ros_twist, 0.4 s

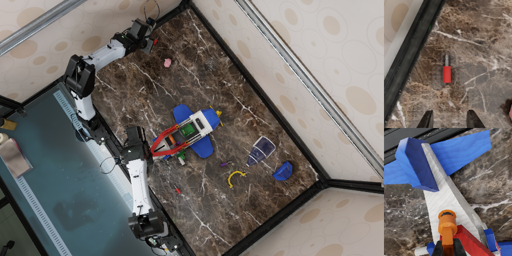R 135 13 147, 0 0 -100, 38 92 0, 10. L 455 465 91, 46 22 -86, 39 -92 -2, 32. Camera 262 -157 1346, 9 12 -99, 81 -59 0

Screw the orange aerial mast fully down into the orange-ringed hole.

right_twist: {linear: {x: 0.000, y: 0.000, z: -0.002}, angular: {x: -0.02, y: 0.02, z: -1.55}}
right_gripper: {position: 0.004}
left_twist: {linear: {x: 0.000, y: 0.000, z: 0.000}, angular: {x: 0.00, y: 0.00, z: 0.00}}
left_gripper: {position: 0.031}
